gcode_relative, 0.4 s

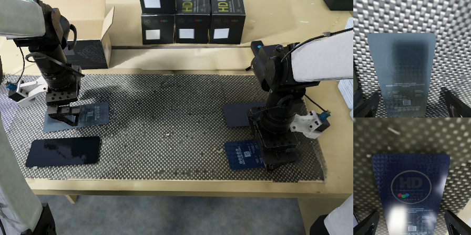R 246 -181 14, -2 0 -100, -99 -14 2, 91. L 355 269 27, 3 0 -100, 98 19 3, 92. Camera -90 2 559, 61 2 -79, 2 -100 -1

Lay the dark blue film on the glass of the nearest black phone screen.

T1 G91 G1 X0.0 Y0.0 Z0.0 A0.0 B0.0 C0.0 S91.6
T2 G91 G1 X0.6 Y-0.2 Z1.0 A0.0 B-0.2 C0.0 S92.1
